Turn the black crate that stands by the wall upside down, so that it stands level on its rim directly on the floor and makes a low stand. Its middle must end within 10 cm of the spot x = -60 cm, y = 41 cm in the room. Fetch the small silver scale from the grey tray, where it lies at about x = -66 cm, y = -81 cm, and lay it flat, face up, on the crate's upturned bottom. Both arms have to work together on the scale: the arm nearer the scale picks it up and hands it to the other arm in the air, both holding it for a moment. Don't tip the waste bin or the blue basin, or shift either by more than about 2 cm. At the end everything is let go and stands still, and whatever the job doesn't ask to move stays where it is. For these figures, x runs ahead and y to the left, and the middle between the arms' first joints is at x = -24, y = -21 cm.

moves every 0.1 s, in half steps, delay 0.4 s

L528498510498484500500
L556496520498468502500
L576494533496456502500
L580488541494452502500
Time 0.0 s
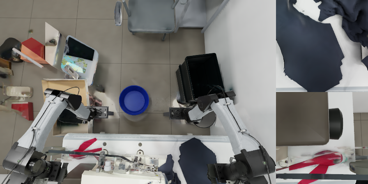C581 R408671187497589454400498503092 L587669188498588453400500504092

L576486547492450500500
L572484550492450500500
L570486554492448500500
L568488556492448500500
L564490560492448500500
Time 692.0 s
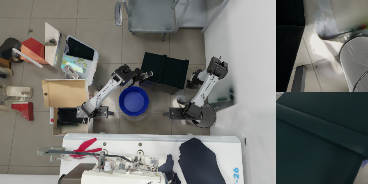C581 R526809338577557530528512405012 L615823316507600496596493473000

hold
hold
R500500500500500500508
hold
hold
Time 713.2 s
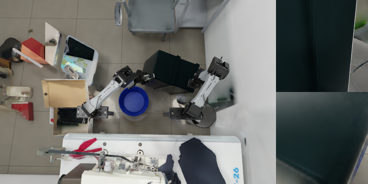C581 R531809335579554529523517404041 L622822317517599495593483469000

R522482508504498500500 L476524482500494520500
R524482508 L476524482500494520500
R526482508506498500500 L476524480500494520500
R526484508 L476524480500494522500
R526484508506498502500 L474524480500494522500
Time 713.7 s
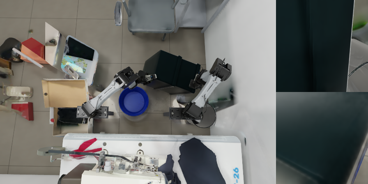C581 R534807334579554530523519405041 L625823316515599496594485469000

R526484508 L474526480500494522500
R526486510 L472526480502494520500
R524486510 L470526480502494520500
R518490510 L464524480500494520500
R518492510504496500500 L464524480500494520500
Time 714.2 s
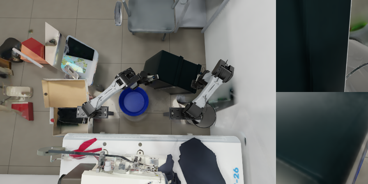C581 R537805333578555531523521405041 L629824315513599496594487469000

R518492510 L464524480500496522500
R516492512 L462524480500496522500
R512494512 L460522482502496520500
R506498514 L456522484502494520500
R504498514 L452520482500494520500
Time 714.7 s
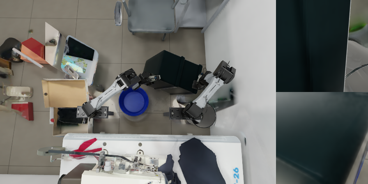C581 R541803332578555531522522405041 L631825315512599497594487469000

R504498514 L452520484500496520500
R504498514 L452520482500496520500
R504498514 L452520482500496520500
R504498514 L452520484500496520500
R504498514 L452520482500496520500
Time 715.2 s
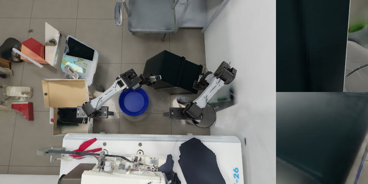C581 R542802332578554532522523405041 L632825314512599497594488469000

R504498514 L452520482500496520500
R502500514 L450520482500496520500
R502500514 L450520484500496520500
R502500514 L450520482500496520500
R502500514 L450520482500496520500
R500500500500500500500 L500500500500500500500
R500500500500500500508
hold
L494502500
R498502504 L492502500
R496502504 L492502498
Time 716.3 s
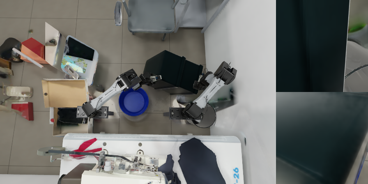C581 R542802331578555531522523405041 L633825314512599497594488469000

R496502504 L492502498
R506494500500502498500 L490506500498492508500
R514488494500504498500 L488512504496484512500
R526482490502506496500 L490516506500486512500
R536476484502508494500 L490520504504488512500
R544472484504508494500 L492522500506492514500
R548470484504508496500 L494522498506494516500
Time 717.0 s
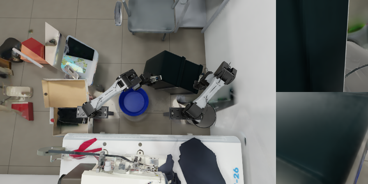C581 R543802331578555531522523405040 L633825315512599496595488470000

R546472486504506498500 L492522496506494518500
R542474488504504498500 L490520496506494518500
R540478488 L490520498506494518500
R540478488504504500500 L490520498506494518500
R540480488 L490522498506494518500
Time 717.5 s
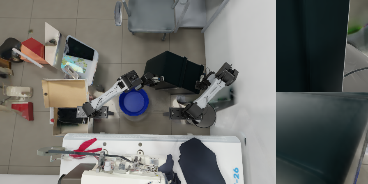C581 R548800329579554529519523405040 L638827315512599497595488473000

R538482488504504500500 L488522496506494518500
R538484488 L488522496504494518500
R536484488504502502500 L486522496504494518500
R534486488 L486522494504494518500
R534488490504502502500 L486522494506494518500
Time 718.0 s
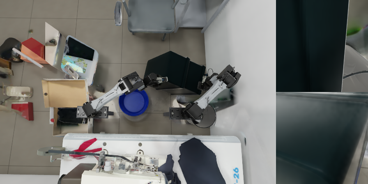C581 R554797327579554529517525405040 L643829314509600497596491473000

R534490490504502502500 L486522494506494518500
R534490490 L486524492504494516500
R532492490506502502500 L486524492504494516500
R530494490506502502500 L484524492504496516500
R528498492506500504500 L484524492504496518500
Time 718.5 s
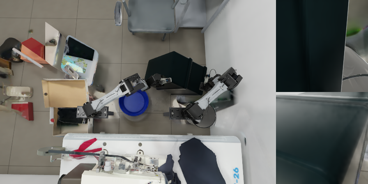C581 R561795326578555529516527405040 L648831312506600498596494473000

R526502494506500504500 L484524490504496518500
R524506496506498504500 L484524490504496516500
R522508498506498506500 L484524490502496516500
R518518502506498508500 L484526490502496516500
R514524506506496508500 L484526490502496516500
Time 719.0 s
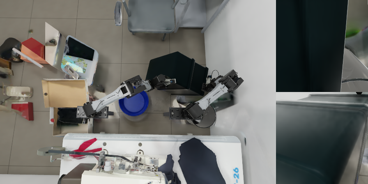C581 R568792323578556528514528405040 L652834311504600499596496473000

R510530508506496508500 L486526488504496516500
R500546510504494512500 L486528488504496516500
R490560514504492516500 L484528488502496514500
R486572516504490516500 L484530490502496514500
R480584518504490518500 L486530488502496514500
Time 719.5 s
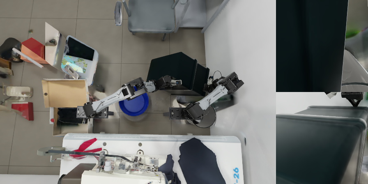C581 R577786320580554527512530405040 L656836311502600499596498473000

R476592522504488522500 L488530486502496514500
R476592526506486522500 L500524486502496510500
R478586528506486520500 L528510498
R480582530508486518500 L542502506
R480584530508486520500 L538502504504498500500
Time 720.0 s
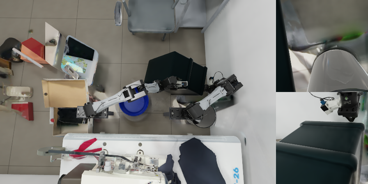C581 R587780316582552524508531405040 L657841309496600499597504474000

R468588534506486520500 L524502500
R466590534506486518500 L518504498
R466590534506486518500 L516504498
R466592534506484520500 L520504500
R462592532506486520500 L516500500
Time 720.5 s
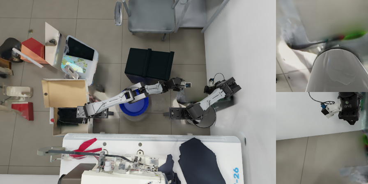C581 R593780315581553524507533406040 L660844308493600499597506475000

R462590532506486518500 L516500500
R464590534506486518500 L516502500502500502500
R460592536504484518500 L516500500
R458594536504486518500 L516500500
R458594536504486520500 L514498500
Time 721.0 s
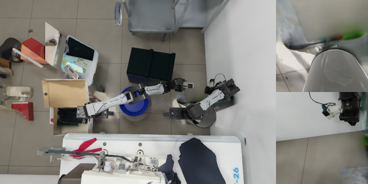C581 R596780314581554525506534406040 L662846307493600499597507475000

R458592536504486518500 L512498502
R456590536506486518500 L510496502
R452592536504486518500 L508496502
R450592536504486518500 L508494502
R450594536504484518500 L508494502
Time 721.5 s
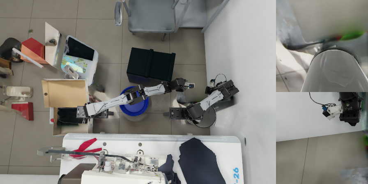C581 R598780314580554525506534406040 L664847307492600499596507474000

R450594536504484518500 L506494502
R454588534504486516500 L506496502
R464562524502490512500 L504496502
R480528520502494506500 L504496502
R492500520 L504496502
